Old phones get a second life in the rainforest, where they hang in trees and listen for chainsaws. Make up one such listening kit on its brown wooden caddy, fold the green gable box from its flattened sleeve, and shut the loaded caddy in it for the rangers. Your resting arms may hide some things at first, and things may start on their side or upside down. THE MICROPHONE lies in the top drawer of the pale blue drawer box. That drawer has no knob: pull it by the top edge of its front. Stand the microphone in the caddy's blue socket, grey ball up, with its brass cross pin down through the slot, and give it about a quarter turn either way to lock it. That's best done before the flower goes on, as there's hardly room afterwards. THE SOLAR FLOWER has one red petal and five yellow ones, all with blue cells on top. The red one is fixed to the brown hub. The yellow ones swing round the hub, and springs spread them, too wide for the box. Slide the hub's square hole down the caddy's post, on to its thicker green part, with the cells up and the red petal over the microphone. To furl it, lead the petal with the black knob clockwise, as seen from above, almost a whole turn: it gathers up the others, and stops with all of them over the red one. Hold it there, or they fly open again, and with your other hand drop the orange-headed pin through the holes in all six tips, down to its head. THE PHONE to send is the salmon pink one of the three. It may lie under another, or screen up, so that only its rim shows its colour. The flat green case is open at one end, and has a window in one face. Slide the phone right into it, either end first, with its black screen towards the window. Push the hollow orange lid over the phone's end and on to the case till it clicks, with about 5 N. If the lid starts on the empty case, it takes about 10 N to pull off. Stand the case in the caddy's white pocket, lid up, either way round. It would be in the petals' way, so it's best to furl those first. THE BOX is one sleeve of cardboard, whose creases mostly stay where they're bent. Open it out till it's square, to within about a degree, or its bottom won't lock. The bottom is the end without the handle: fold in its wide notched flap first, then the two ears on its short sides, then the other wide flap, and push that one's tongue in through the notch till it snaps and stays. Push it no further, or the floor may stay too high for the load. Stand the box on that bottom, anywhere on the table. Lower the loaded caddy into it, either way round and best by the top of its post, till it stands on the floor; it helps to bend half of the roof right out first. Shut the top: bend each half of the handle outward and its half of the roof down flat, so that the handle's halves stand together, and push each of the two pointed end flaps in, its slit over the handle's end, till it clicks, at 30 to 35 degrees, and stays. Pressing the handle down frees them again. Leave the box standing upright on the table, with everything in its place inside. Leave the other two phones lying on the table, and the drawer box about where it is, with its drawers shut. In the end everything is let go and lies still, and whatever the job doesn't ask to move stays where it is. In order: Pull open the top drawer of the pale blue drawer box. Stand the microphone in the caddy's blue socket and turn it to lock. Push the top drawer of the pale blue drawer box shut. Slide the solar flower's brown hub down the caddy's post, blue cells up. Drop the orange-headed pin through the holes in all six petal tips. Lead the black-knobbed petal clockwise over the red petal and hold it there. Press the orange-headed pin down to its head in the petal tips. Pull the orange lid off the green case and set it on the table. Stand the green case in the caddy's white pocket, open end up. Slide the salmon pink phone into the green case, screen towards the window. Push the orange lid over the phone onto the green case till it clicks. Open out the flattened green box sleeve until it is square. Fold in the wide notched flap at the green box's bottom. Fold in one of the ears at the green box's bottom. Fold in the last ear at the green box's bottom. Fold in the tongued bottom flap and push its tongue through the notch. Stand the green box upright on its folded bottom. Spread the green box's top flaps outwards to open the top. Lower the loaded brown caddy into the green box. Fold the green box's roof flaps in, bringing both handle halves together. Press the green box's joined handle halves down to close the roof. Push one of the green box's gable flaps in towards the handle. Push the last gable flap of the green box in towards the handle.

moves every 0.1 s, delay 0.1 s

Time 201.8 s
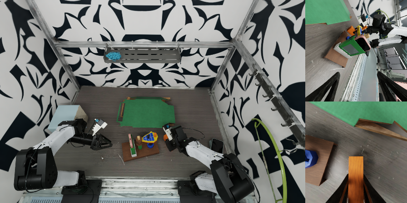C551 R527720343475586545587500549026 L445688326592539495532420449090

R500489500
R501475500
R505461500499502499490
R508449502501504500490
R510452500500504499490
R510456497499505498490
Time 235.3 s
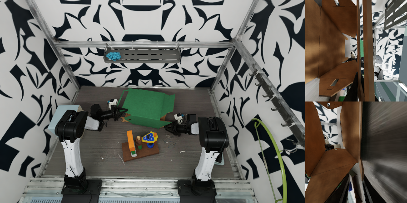C551 R522720366415544528543590491026 L460696387596502529502400499002

R503501503 L501501497
R502501502
hold
hold
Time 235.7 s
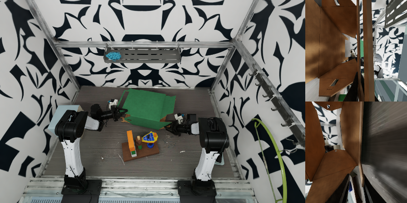C551 R522720367415545529544589490026 L460696386596502527502400499002

hold
hold
hold
L499502501
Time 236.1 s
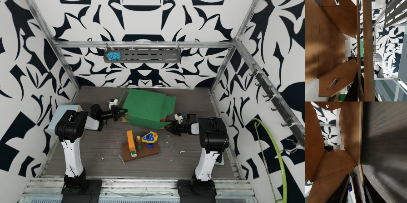C551 R522720367415545529544589490026 L460696386596501527502400498002

L499501501
hold
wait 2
R501502501500500500474 L500502501499499500498
R502504501500500500474 L500503501
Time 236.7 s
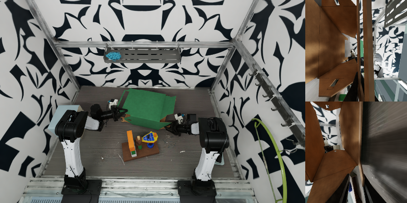C551 R522720367416545529544589490018 L460696386596501527502400498002

R503506500500500500490 L500503501498499500498
R500503499 L502504499
R499503499 L502504499
R498503498 L502504499
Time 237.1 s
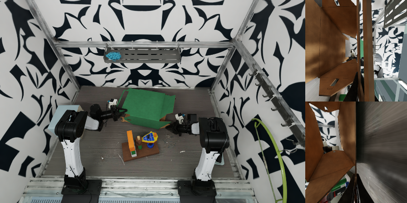C551 R523721367417547530546588490002 L459696386596501527502400497002

R498503498 L502503499
R498503497 L502504499
R498503496 L502504499
R498503495 L502503499
R497503494 L502503499
R497503493 L502503499
R497503492 L501503499
R498503493 L501503499
R498501494 L500502500
R498501495
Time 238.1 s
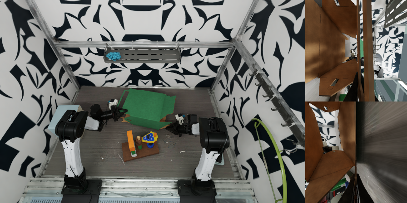C551 R524721367417547530546588489002 L460696386596501527502400498002

R498501495
R498500496
R498500496
R498500497
R498499497
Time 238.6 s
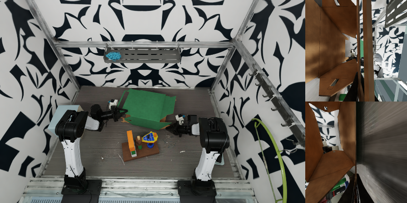C551 R524722366417547530545588488002 L460696386596502527502400499002

R498499498
R498499498
R498499499
R498499499
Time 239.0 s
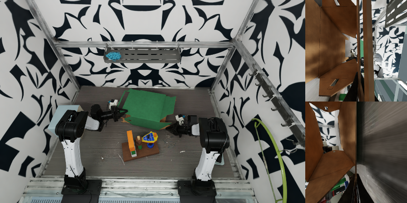C551 R524722366417546531545588489002 L460696386596502526502400499002

R498499499
R498499499
R498499499
R498499499
R498498499
R498498497
R498498496
R497499494
R497499493
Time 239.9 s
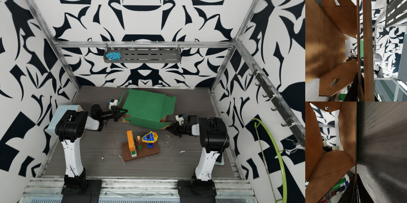C551 R524722366417546531545589489002 L460696386596502527502400499002

R497498493
R497498494
R498498495
R498498495
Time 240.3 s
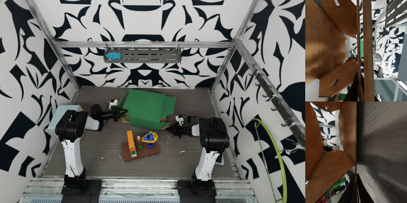C551 R523722365416545531544589489002 L460696386596502526502400499002

R498498496
R498498496
R498498496
R498498496
R498498497
R498498498
R498499499
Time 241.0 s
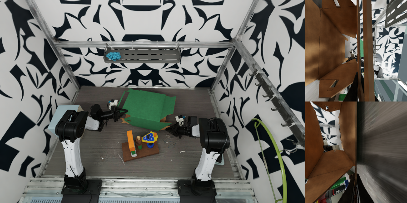C551 R523722364416545531544589489002 L460696386596502527502400499002

R498499499
hold
hold
hold
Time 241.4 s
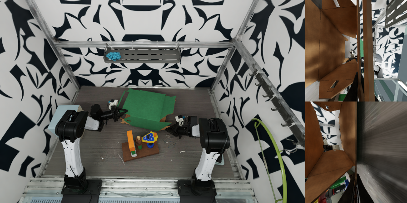C551 R523722364416545530544589489002 L460696386596502527502400499002

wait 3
R501500502
R501500504
R501500505
R501500507
R502500507
R501500506
R501500506
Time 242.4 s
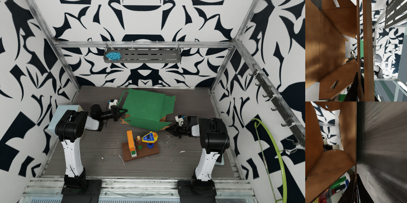C551 R523722364416545530544589489002 L459696386596502528502400500002

R501500506
R501500506
R501500506
R501500505
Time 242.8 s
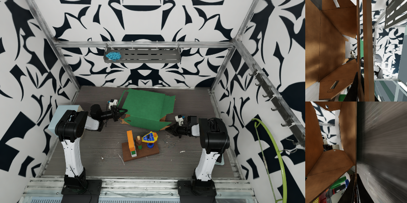C551 R523721364416546529545589490002 L459696386596502528502400499002

R501501505
R501501504 L501500498
R501500504 L501500498
R501500503 L501500498
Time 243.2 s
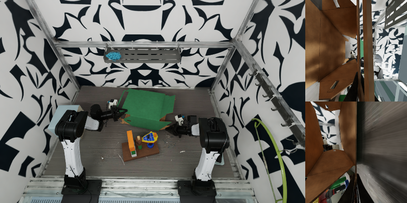C551 R523722365416546529545589490002 L459697387596502528502400499002

R502500502 L501500498
R501499502 L501500498
R501499502 L501500498
R501499502 L501500498
R501499502
R501499502
R501499502
R501499502
hold
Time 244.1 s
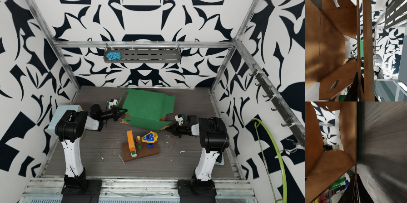C551 R523722365416545529544589490002 L459697387596502528502400499002

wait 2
R502500503
R502500505
R502500507
R503499508
R503499506
R502499503
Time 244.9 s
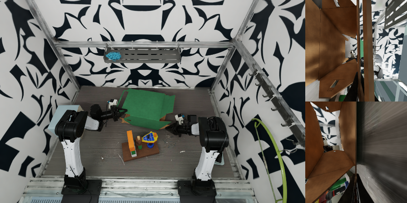C551 R523722367416545530544589490002 L459696387596502529502400499002

hold
hold
hold
hold
hold
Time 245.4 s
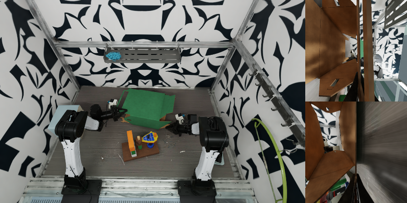C551 R523721367416545530544589490002 L459696387596502528502400499002

hold
hold
hold
hold
